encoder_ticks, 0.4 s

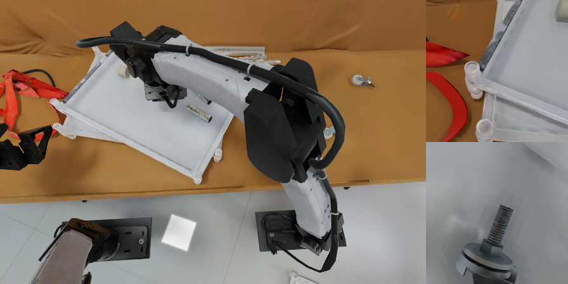R joints 47 132 115 -57 18 40, 386 91 80, 40 0 -92, 7 -100 4, 37. L joints 56 60 39 -35 49 47, 240 384 166, 83 -10 -54, -11 -99 1, 92. Camera 43 3 567, 36 -5 -93, -5 -100 4
2583,3545,3352,1397,2250,2503,37,2687,2730,2492,1653,2600,2580,92

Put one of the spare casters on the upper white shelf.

2583,3552,3363,1418,2266,2511,0,2687,2730,2492,1653,2600,2580,92
